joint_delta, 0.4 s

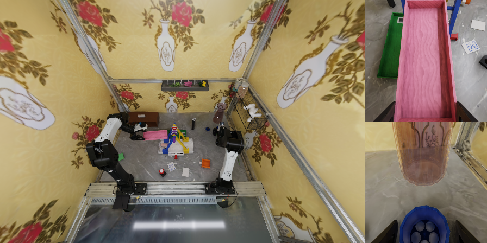R joints -11 125 51 49 -1 0, 504 -405 26, 89 -17 -42, -19 -98 0, 71. L joints 8 101 91 -84 42 95, 322 240 207, 5 -67 -74, -100 -9 1, 69. Camera -134 -53 893, 65 0 -76, 0 -100 -1

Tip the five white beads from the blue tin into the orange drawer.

R500500500500500500499 L499481491499497494459
